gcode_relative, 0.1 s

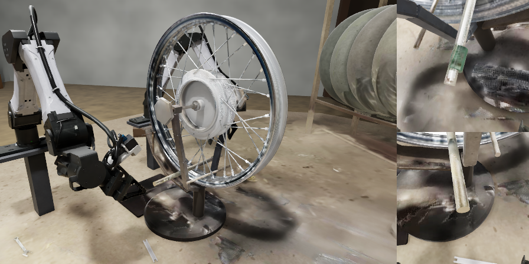R 410 -122 229, 11 82 -56, 99 -15 -2, 82. L 373 297 241, 46 -66 -59, -87 -23 -43, 82. Camera 947 -460 593, -64 70 -33, 73 68 3

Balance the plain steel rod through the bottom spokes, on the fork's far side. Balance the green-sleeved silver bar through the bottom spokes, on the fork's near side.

M2
